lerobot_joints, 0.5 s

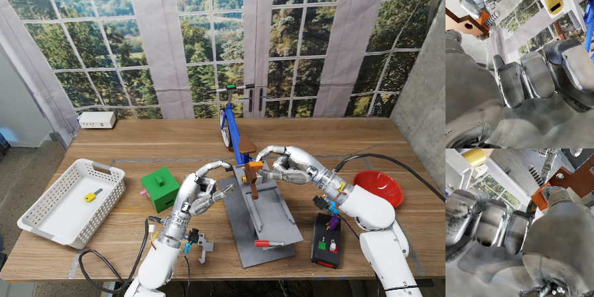R joints -56 -22 -3 -105 12 10 43, 497 -30 314, -19 97 -15, -98 -20 -4, 12, tips -33 -155 235, -33 -176 236, -11 -149 138, 9 -149 135, 27 -154 126. L joints 71 17 14 -99 -6 -37 -1, 469 43 300, 18 -95 25, 98 20 5, 53, tips -58 136 235, -58 199 234, -27 152 133, -6 155 129, 17 164 122. Camera 30 38 850, 70 4 -71, 5 -100 0
{"right_j1.pos": -55.7, "right_j2.pos": -22.2, "right_j3.pos": -2.7, "right_j4.pos": -105.3, "right_j5.pos": 12.0, "right_j6.pos": 9.9, "right_j7.pos": 42.8, "right_grip.pos": 13, "right_thumb_x.pos": -33.0, "right_thumb_y.pos": -154.5, "right_thumb_z.pos": 234.7, "right_index_x.pos": -33.0, "right_index_y.pos": -176.4, "right_index_z.pos": 236.2, "right_middle_x.pos": -11.0, "right_middle_y.pos": -148.9, "right_middle_z.pos": 138.4, "right_ring_x.pos": 8.6, "right_ring_y.pos": -149.5, "right_ring_z.pos": 135.0, "right_little_x.pos": 27.4, "right_little_y.pos": -154.2, "right_little_z.pos": 125.9, "left_j1.pos": 71.0, "left_j2.pos": 17.0, "left_j3.pos": 14.0, "left_j4.pos": -99.1, "left_j5.pos": -6.1, "left_j6.pos": -36.8, "left_j7.pos": -0.5, "left_grip.pos": 56, "left_thumb_x.pos": -58.4, "left_thumb_y.pos": 136.2, "left_thumb_z.pos": 234.6, "left_index_x.pos": -57.6, "left_index_y.pos": 198.5, "left_index_z.pos": 234.4, "left_middle_x.pos": -26.6, "left_middle_y.pos": 152.0, "left_middle_z.pos": 133.3, "left_ring_x.pos": -5.8, "left_ring_y.pos": 155.5, "left_ring_z.pos": 129.0, "left_little_x.pos": 16.8, "left_little_y.pos": 163.8, "left_little_z.pos": 122.0}

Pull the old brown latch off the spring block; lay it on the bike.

{"right_j1.pos": -55.7, "right_j2.pos": -22.2, "right_j3.pos": -2.7, "right_j4.pos": -105.3, "right_j5.pos": 12.0, "right_j6.pos": 9.9, "right_j7.pos": 42.8, "right_grip.pos": 0, "right_thumb_x.pos": -33.0, "right_thumb_y.pos": -154.5, "right_thumb_z.pos": 234.7, "right_index_x.pos": -33.0, "right_index_y.pos": -176.3, "right_index_z.pos": 236.2, "right_middle_x.pos": -11.0, "right_middle_y.pos": -148.9, "right_middle_z.pos": 138.4, "right_ring_x.pos": 8.6, "right_ring_y.pos": -149.5, "right_ring_z.pos": 135.0, "right_little_x.pos": 27.4, "right_little_y.pos": -154.2, "right_little_z.pos": 125.9, "left_j1.pos": 67.0, "left_j2.pos": 13.4, "left_j3.pos": 15.9, "left_j4.pos": -91.1, "left_j5.pos": -3.7, "left_j6.pos": -44.4, "left_j7.pos": 0.7, "left_grip.pos": 59, "left_thumb_x.pos": -58.4, "left_thumb_y.pos": 136.2, "left_thumb_z.pos": 234.6, "left_index_x.pos": -57.5, "left_index_y.pos": 198.4, "left_index_z.pos": 234.4, "left_middle_x.pos": -26.6, "left_middle_y.pos": 152.0, "left_middle_z.pos": 133.3, "left_ring_x.pos": -5.8, "left_ring_y.pos": 155.5, "left_ring_z.pos": 129.0, "left_little_x.pos": 16.8, "left_little_y.pos": 163.8, "left_little_z.pos": 121.9}
